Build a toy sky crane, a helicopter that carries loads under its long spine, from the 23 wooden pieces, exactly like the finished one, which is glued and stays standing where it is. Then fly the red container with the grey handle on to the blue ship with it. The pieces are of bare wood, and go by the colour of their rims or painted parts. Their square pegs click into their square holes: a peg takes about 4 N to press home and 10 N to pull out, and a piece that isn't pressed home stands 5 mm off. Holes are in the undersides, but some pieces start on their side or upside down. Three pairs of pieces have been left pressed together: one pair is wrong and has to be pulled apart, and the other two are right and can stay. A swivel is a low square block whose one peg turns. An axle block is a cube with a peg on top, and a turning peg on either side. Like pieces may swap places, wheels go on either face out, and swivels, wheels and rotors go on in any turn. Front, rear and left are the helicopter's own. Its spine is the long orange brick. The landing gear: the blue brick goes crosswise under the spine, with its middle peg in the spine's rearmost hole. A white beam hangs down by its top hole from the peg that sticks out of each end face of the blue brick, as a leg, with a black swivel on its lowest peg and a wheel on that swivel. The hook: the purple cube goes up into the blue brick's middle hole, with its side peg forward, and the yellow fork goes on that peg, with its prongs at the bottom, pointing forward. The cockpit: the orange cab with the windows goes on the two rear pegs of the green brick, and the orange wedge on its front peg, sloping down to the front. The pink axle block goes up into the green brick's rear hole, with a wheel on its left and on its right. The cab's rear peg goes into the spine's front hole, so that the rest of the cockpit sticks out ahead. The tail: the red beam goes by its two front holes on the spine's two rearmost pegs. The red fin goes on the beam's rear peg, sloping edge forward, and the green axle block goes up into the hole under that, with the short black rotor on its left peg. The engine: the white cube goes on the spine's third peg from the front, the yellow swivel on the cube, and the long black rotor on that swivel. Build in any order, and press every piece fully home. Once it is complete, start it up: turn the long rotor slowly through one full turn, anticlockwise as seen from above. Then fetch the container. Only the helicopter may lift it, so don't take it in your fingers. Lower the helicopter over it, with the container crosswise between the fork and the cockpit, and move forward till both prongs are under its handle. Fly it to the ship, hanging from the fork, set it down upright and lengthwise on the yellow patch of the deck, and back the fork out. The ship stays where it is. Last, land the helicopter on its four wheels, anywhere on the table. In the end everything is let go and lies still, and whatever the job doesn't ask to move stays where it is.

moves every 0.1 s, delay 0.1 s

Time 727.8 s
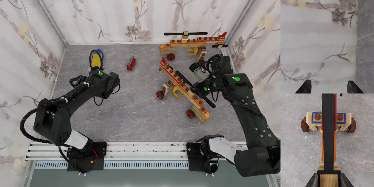C563 R560673345472587541580497560031 L415666349412525539528596500049

R501512496499501497490
R503512496500501500490
R504513496497501503490
R504512498494501504490
R502513498490500502490
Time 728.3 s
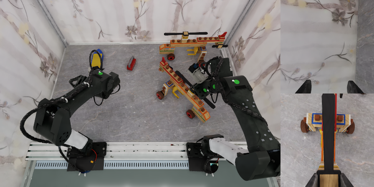C563 R560673345472585544580495559031 L415666349412525539528596500049

R500513497488499500490
R500512498491499498490
R500510497496499497490
R499506499499499498490
R498500502501499499490
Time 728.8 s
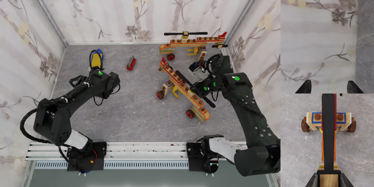C563 R560673345472587541580498560031 L415666349412525539528596500049

R498500502
R498500503
R498500503
R499500503
R499500503
R499500503
R499500503
R498500503
R499500503
R499500502
hold
